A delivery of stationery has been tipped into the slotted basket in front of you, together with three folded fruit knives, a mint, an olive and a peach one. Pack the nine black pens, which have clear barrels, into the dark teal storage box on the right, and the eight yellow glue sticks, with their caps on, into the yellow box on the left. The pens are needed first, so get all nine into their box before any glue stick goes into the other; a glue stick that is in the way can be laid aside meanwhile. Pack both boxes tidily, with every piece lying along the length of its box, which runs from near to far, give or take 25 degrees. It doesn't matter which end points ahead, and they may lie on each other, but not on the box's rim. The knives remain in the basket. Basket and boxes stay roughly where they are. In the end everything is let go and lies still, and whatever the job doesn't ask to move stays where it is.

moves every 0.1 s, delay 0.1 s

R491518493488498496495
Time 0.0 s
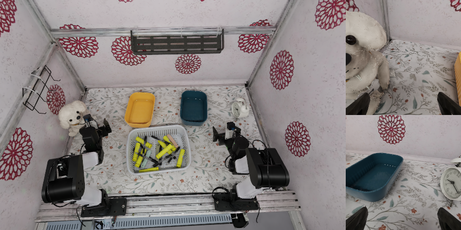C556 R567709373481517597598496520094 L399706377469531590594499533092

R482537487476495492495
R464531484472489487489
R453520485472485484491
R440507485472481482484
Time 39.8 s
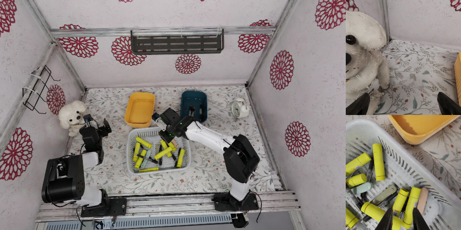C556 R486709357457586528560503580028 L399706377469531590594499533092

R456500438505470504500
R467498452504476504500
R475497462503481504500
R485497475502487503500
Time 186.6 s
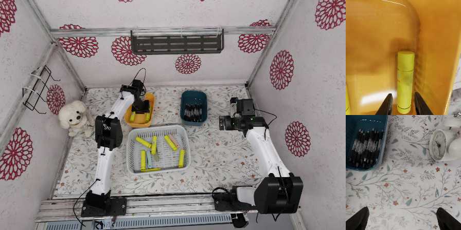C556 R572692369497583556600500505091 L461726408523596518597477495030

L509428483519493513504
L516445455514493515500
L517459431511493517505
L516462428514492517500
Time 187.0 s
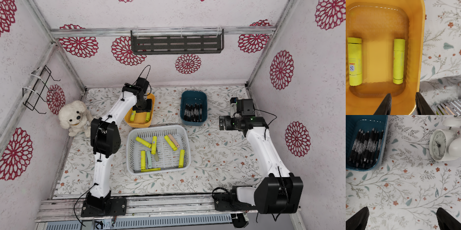C556 R572692369497583556600500505091 L465714398509596526600492496034

L515470432516493516500
L514477434517493515500
L513486442516494513505
L511491448515496512505
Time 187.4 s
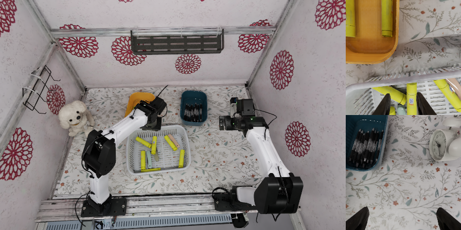C556 R572692369497583556600500505091 L474713370491595530599512494037

L507491463513496509500
L504490474512497506500
L500484489511496503500
L497480497510497501500
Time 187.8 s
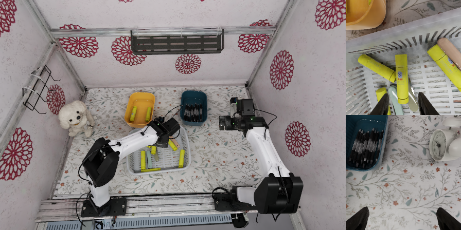C556 R572692369497583556600500505091 L480718354480592535597524492040

L497477503509497499500
L496477505508498499500
L496477505507498499500
L496477505506498499500
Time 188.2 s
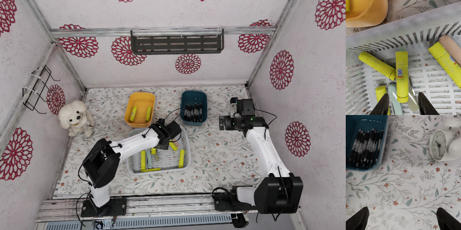C556 R572692369497583556600500505091 L480718353479591537597525494040

L496477505506498499500
L497477505506499499500
L498479504506499499500
L499484503504499499500
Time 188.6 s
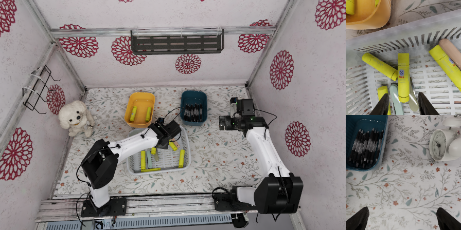C556 R572692369497583556600500505091 L479715353479590539597525495040

L500492502
L500497502
hold
hold
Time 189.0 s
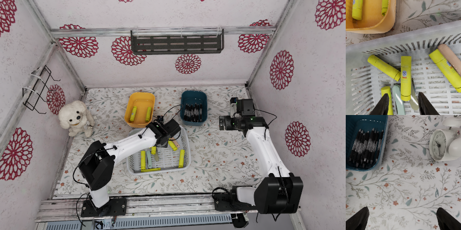C556 R572692369497583556600500505091 L479712354479588542597524497040

hold
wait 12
L504509505501501498500
L507518511503502496500
L502531511502502498500
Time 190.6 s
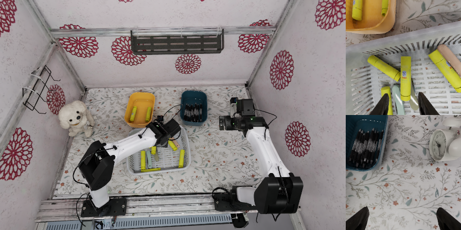C556 R572692369497583556600500505091 L480712355480588543597523497040

L494543509
L491544507498500502500
L492540506
L495531507
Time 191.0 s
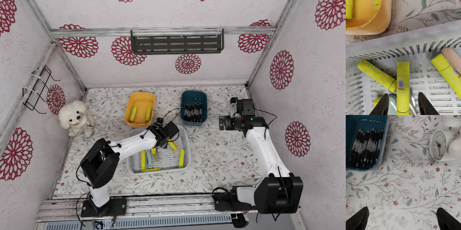C556 R572692369497583556600500505091 L478721357481588544597523497040

L495528506
L494527506498501501500
L493528505498501502500
L492527503497501502500
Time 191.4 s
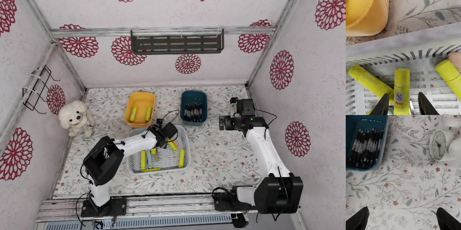C556 R572692369497583556600500505091 L478727360481587545597522497040

L491525500497500502500
L492520499497500502500
L493517498497500502500
L493515497497501502500
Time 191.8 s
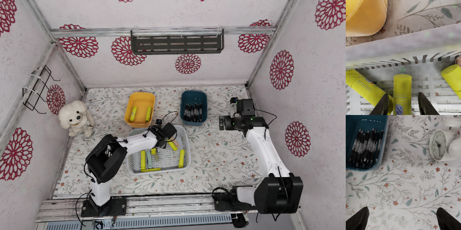C556 R572692369497583556600500505091 L477731361480587544597523498040

L493513496497501502500
L493513495497501502500
L493513495497500502500
L493513495496500502500
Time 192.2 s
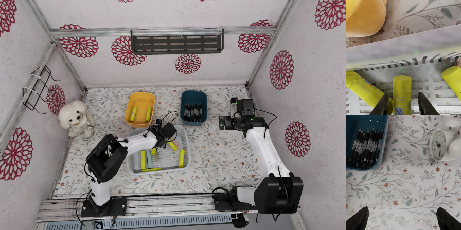C556 R572692369497583556600500505091 L477731362480587545597523497040

L494511496497500502500
L497507497
L499503498
hold
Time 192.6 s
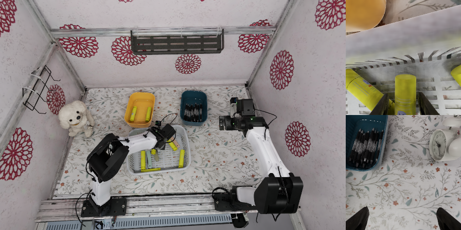C556 R572692369497583556600500505091 L475734361479588542597525497040

hold
hold
L500500500500500500473
L500500500500500500473
L500500500500500500485
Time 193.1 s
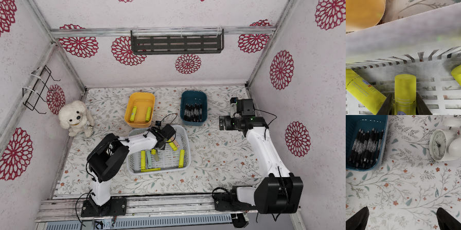C556 R572692369497583556600500505091 L475734361479588542597525497026

L500500500500500500490
L500500500500500500490
L500500500500500500490
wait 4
L497491492498500502490
L493483484495500504490
L494467484495501504490
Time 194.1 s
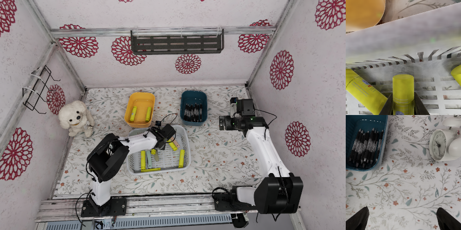C556 R572692369497583556600500505091 L475734360479588542597525497024

L494453486496502503490
L502435499500503498490
L506426510503505494490
L501433524504503493490
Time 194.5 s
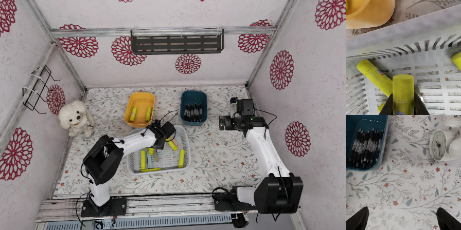C556 R572692369497583556600500505091 L474724358477590538596528493024

L492444533504501494490
L485462533503500496490
L486473529502502498490
L491483525500505498490
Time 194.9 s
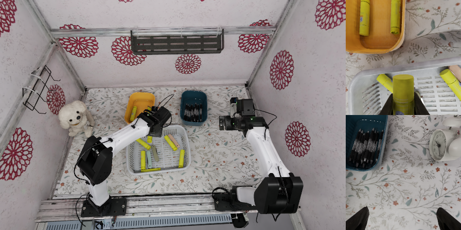C556 R572692369497583556600500505091 L471710368482589541597522495024

L495486526500506498490
L491490538500506497490
L487492547501505497490
L480496560501504496490
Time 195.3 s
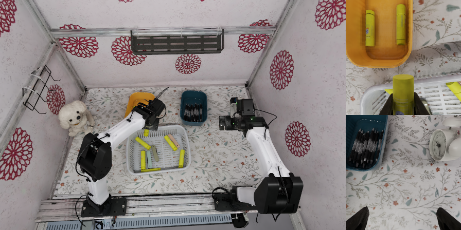C556 R572692369497583556600500505091 L467709376484590540597521491024

L475499568501504496490
L475502575503503495490
L476503578505503494490
L483504574509503494490
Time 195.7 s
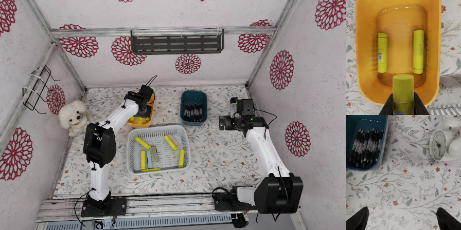C556 R572692369497583556600500505091 L456712397486591539598518492024

L489504570512503493490
L496514547509503495490
L500523530506503496490
L503525517505503497490
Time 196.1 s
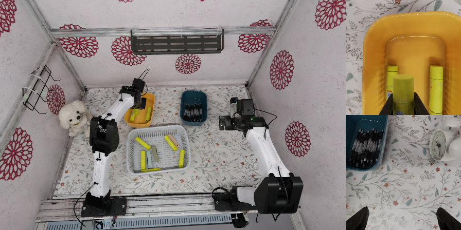C556 R572692369497583556600500505091 L449720414489590543599515493024

L503526513504502497490
L501527510503501498490
L499528509502500499490
L498524507
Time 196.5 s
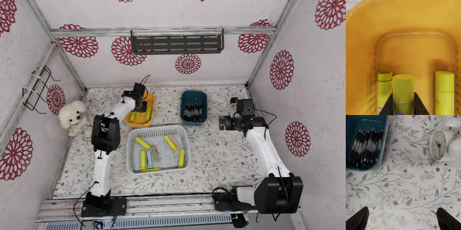C556 R572692369497583556600500505091 L449730415491590542599514491024

L499519506502500499490
L499510507
L500503508503500499490
L500501507
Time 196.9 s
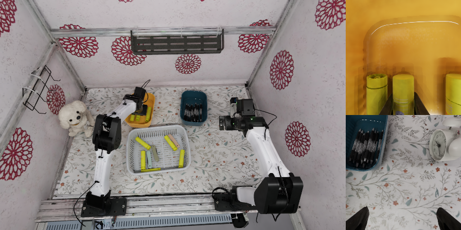C556 R572692369497583556600500505091 L449736415491591541599514491024

L499501506
L499501505502500499514
L499501505502500499507
L499501504
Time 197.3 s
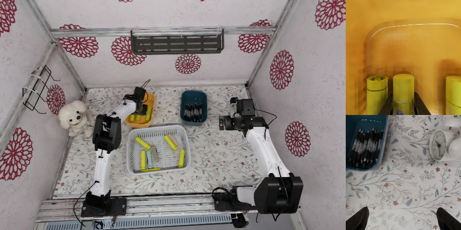C556 R572692369497583556600500505091 L448736416491590542599514491030

L500502502
L501501500
hold
hold
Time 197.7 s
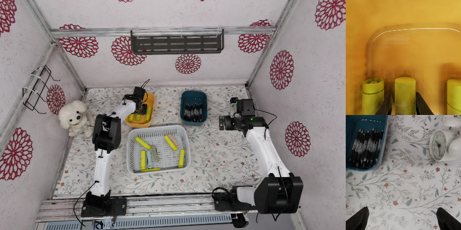C556 R572692369497583556600500505091 L448736417491590543599514491031

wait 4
L496494487494497501500
L492486475490495502500
L493465475492489501500
L494443478496484500500
L498425483503476498500
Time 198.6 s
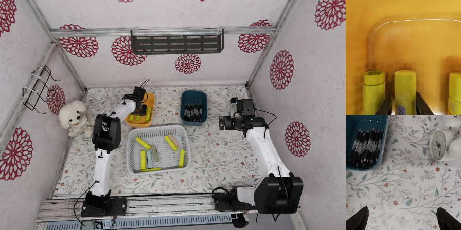C556 R572692369497583556600500505091 L447736413489592537599513495031

L502410492513470496500
L508415472514465495500
L512428448512462495500
L514449424508459496506
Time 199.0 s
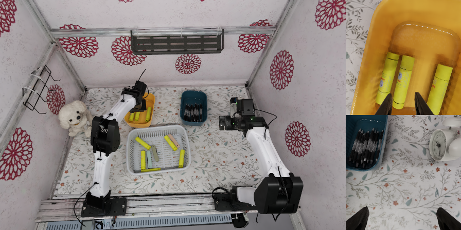C556 R572692369497583556600500505091 L449720407483591537597510520031

L514465413506457496506
L514477414507458497506
L513482417508458497500
L511486426508463497500
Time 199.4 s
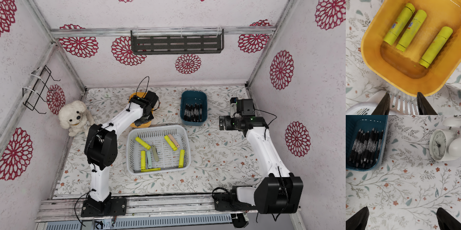C556 R572692369497583556600500505091 L458714381475592530585506552038

L509488433508467498500
L503489447507475499500
L500489458506480501500
L496486474506486502500
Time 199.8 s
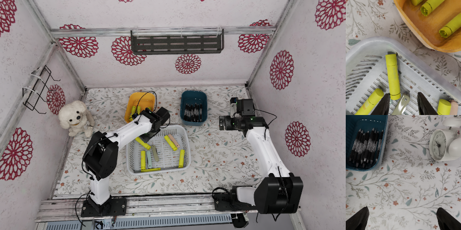C556 R572692369497583556600500505091 L465716361470592525570503572038

L494484484506491502500
L491482491505494502500
L490481495505496502500
L491480497505497502500
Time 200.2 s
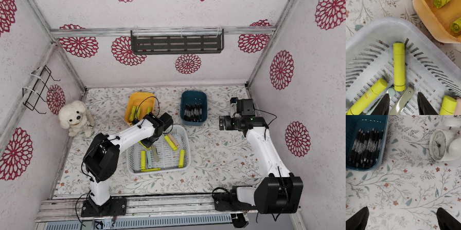C556 R572692369497583556600500505091 L467717356468592524564502577038

L491480497504498503500
L491481497504498503500
L491481497504499503500
L492483497503499503500
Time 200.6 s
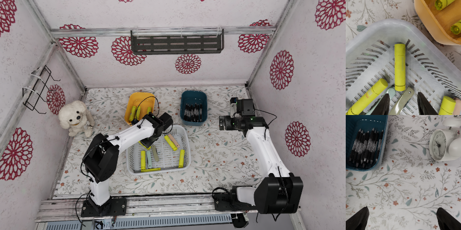C556 R572692369497583556600500505091 L466716356467591524563502578038

L495488498502499502500
L497496499
hold
L502500501
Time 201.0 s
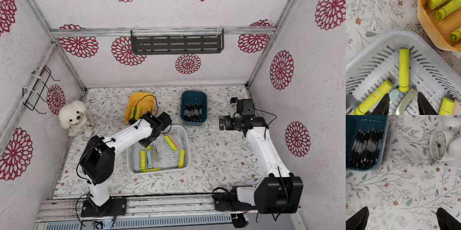C556 R572692369497583556600500505091 L463712355465590526561502579038

L503500502
L503500502
L503500501
L502501501
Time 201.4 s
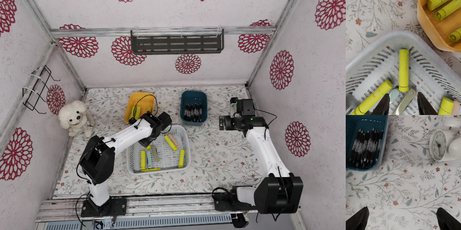C556 R572692369497583556600500505091 L464712355465590526561501579038

L502501500
L501501500
L501502500
L501502500
L501502500
L501502500
hold
L501502500
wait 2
L503512506501501498500
L505522511503501496500
L500535510502501497500
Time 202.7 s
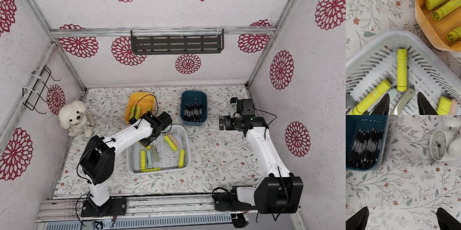C556 R572692369497583556600500505091 L465713356466590528562499579038

L494545505499501499500
L491544504
L491538505498500500500
L493529506
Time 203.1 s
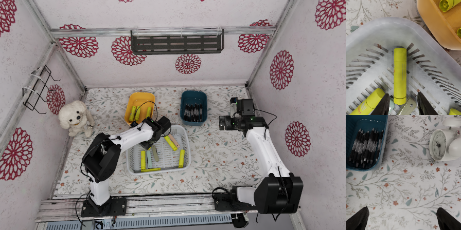C556 R572692369497583556600500505091 L463724357466590528562499579038

L494525505
L492523504
L490524503
L489522501498501500500
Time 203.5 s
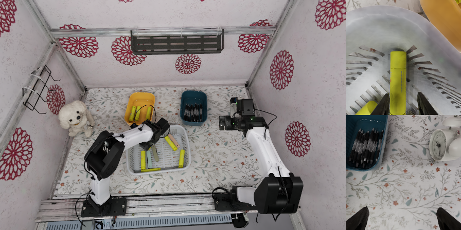C556 R572692369497583556600500505091 L462731359467590528562498579038

L489520500497501501500
L491515499
L493512498
L493509496
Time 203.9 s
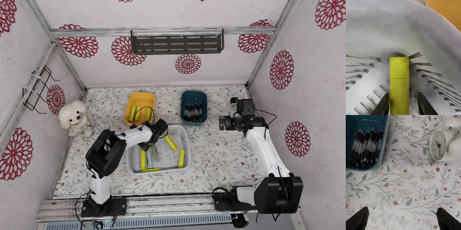C556 R572692369497583556600500505091 L461735360467590528562499579038

L493508496
L493507496
L493507496497500501500
L493507495497500501500
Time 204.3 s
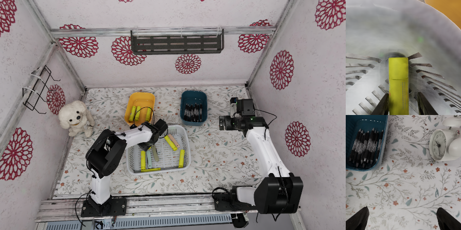C556 R572692369497583556600500505091 L460735360467590528562498578038

L494506496
L497504497
L499502498
L499502498
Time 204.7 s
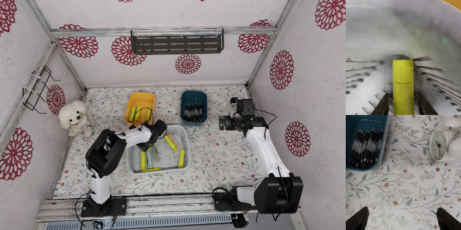C556 R572692369497583556600500505091 L459736360466590527562500578038

L499502498
L499502498
L499502498
L499502498
L499502499499499500475
L499502499499499500475
L501502500500499499486
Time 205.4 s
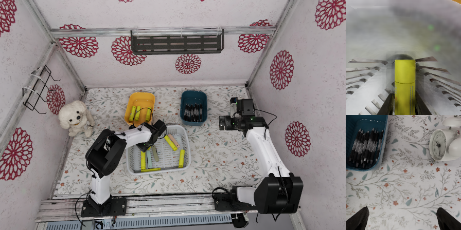C556 R572692369497583556600500505091 L458736359465590525562502578026

L503502502501500498491
L503501502501500498491
L503501502501500498491
L502502501
L502501501
L502502501
L502502501
L502502501
L502501501
L502501501
L502502501
L501493493499499500490
L500484485497498501490
L505471484497503501490
L509459484496507501490
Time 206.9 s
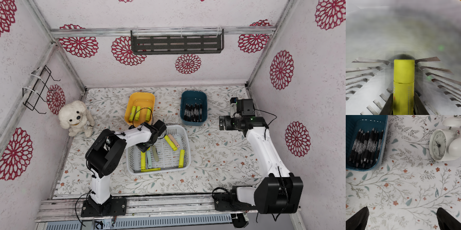C556 R572692369497583556600500505091 L458736358465591524562504578024

L513442496500515498490
L515429508503521495490
L510429523506523494490
L507435532507523494490
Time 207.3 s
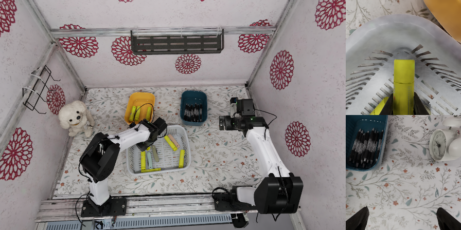C556 R572692369497583556600500505091 L461725356470592525571505570023

L502453536506519496490
L501465534505518497490
L507471535506520497490
L512475537506522496490
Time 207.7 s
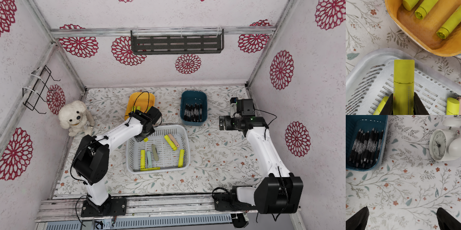C556 R572692369497583556600500505091 L459716365478593530582501557023

L515478548507527494490
L515483557507531493490
L509489570508534493490
L506492578509536493490
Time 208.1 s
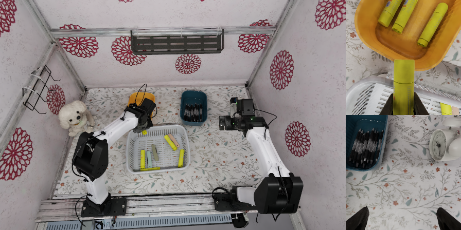C556 R572692369497583556600500505091 L459715376490594534593496537023

L506494584512534493490
L509494586515533493490
L510501568514528494490
L509508552512524495490
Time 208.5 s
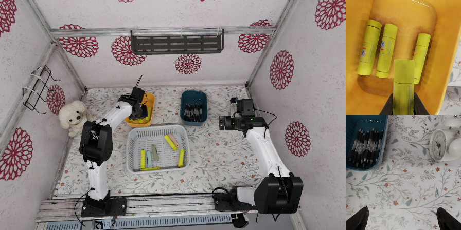C556 R572692369497583556600500505091 L455721399506593537599490511023

L509511534510518496490
L509511529510512496490
L510509526509508497490
L509510523508505498490
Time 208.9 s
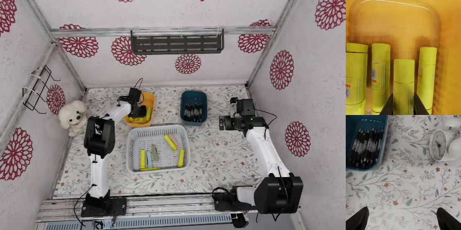C556 R572692369497583556600500505091 L454731406513592537599487496023

L507510518506503498490
L505506516506502498490
L504500514505501499490
L504502512504501499490
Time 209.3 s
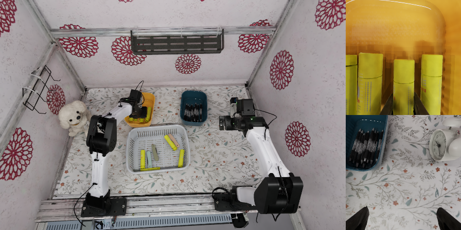C556 R572692369497583556600500505091 L455736408515591538599486493023

L504501510504501500490
L504501510504501500490
L503501509503501500514
L503502509503501500507
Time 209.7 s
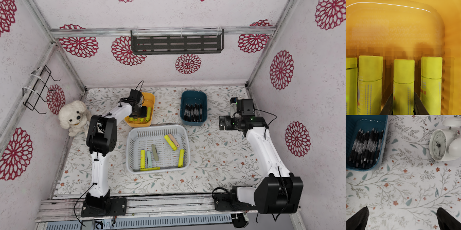C556 R572692369497583556600500505091 L455736409516591539599486493024

L503502508
L501503507
L502502507
L502502505
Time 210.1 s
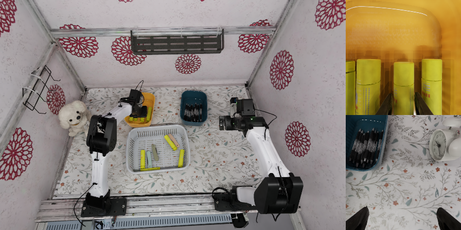C556 R572692369497583556600500505091 L456736410517590540599485492030

L501502503
L501502500
L501502499
L501502499
